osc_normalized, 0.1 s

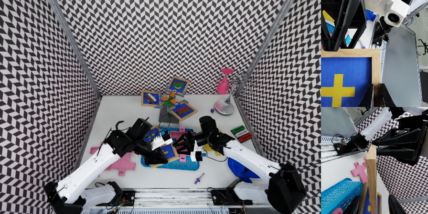R 173 -13 241, -27 95 -18, 45 29 84, 41. L 110 46 267, -21 -76 -62, -85 -18 50, 12. Camera -107 58 905, 63 1 -78, -1 -100 -1

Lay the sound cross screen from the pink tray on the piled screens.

[0.014, -0.049, 0.012, 0.002, -0.004, -0.003, 0.12, 0.027, 0.014, -0.017, 0.020, -0.026, 0.013, 1.00]
